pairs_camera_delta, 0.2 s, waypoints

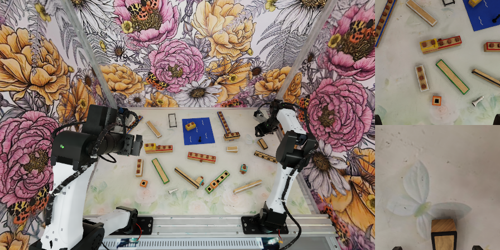R 443 51 984, -7 49 87, 91 -32 26, 59. L -216 62 600, 10 7 99, 98 14 -11, 92. Camera 866, 1 -64 -77

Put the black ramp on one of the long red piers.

R: position x=+18 y=+18 z=-18 rotation rx=-7.4 ry=+0.8 rz=-4.0 grip=-1 | L: position x=+0 y=+0 z=+0 rotation rx=+0.1 ry=+0.0 rz=+0.0
